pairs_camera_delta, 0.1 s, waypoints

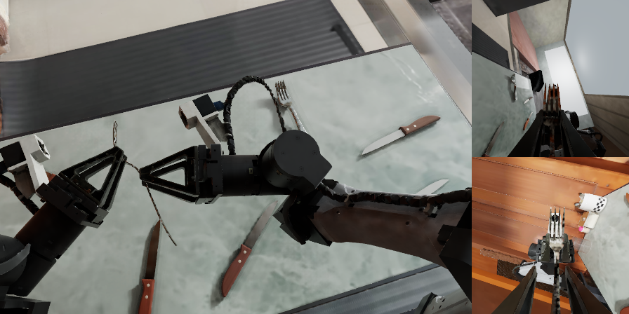R -112 27 470, -98 1 -19, -18 25 95, 43. L -160 2 478, 58 -76 28, 15 -24 -96, 25. Camera 701, 0 -45 -89

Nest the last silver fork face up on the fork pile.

R: position x=-2 y=+2 z=+8 rotation rx=+0.3 ry=+1.4 rz=-1.1 grip=-1 | L: position x=+0 y=+0 z=+0 rotation rx=+0.0 ry=+0.2 rz=-0.1 grip=-25
